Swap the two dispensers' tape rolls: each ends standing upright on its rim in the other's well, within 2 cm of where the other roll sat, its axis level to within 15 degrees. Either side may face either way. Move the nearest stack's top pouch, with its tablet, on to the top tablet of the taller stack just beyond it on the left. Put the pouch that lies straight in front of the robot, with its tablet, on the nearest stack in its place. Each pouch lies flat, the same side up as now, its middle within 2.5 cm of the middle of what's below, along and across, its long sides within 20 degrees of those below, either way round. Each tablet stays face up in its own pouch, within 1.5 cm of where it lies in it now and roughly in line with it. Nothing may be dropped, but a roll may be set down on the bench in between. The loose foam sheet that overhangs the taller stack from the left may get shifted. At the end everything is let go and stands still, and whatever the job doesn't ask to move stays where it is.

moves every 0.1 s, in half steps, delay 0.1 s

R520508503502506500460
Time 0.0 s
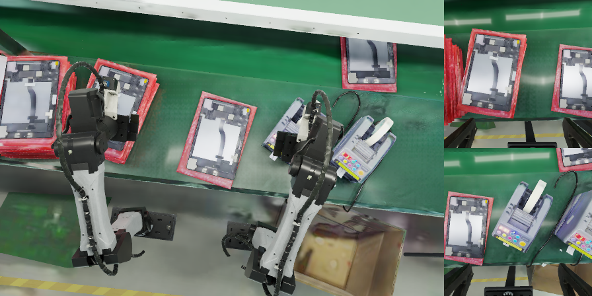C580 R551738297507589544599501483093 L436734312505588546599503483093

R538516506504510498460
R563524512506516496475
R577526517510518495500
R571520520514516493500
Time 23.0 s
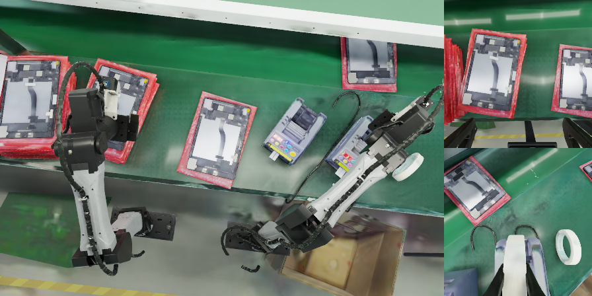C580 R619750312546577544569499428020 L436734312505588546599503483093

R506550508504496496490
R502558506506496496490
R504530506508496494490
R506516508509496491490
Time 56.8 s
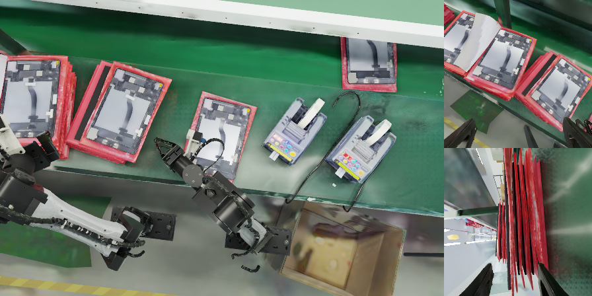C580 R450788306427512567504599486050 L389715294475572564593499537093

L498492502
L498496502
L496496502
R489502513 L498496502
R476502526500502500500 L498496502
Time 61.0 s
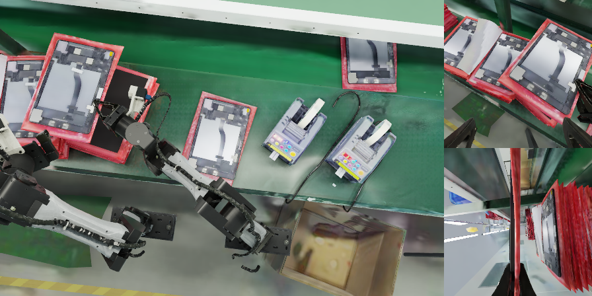C580 R412745325419502558494599488009 L389714294474571565593501537093

R415436485505480514493
R413440483505480512493
R413442481507480512493
R419444483507480510493
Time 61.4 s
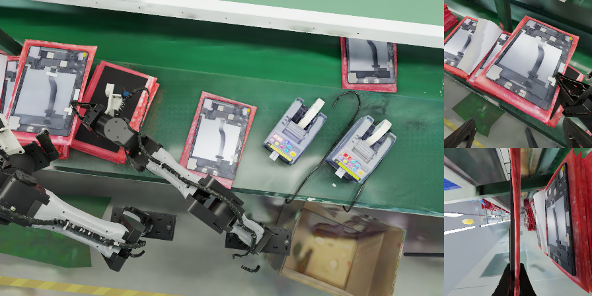C580 R398742322413504550496599486009 L389714294474571565593501537093

R443448488507486512493
R454452497509490511493
R460452507511496513493
R459448513513498515493
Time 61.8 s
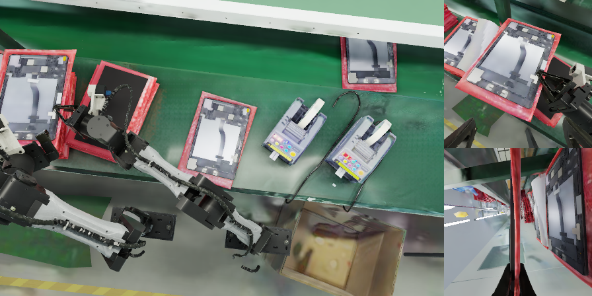C580 R388743320410507543500599483009 L389714294474571565593501537093

R465448510513498515493
R470444506515500515493
R474442506515500517493
R478438505515500519493
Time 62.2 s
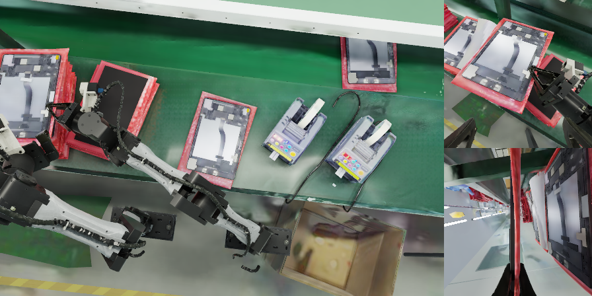C580 R383744321409509542502598483009 L389714294474571565593501537093

R478438505515500519493
R480438507515500517493
R480438507515500517493
R488440505515500519493
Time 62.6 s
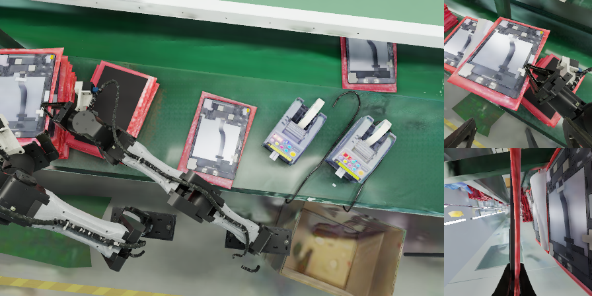C580 R379744322409509541502599483009 L389714294474571565593501537093

R492440503515500519493
R496442502515500519493
R496442502515500519493
R496442502515500519493
R496442502515502519493
R496442504515502519493
R496442502515502519493
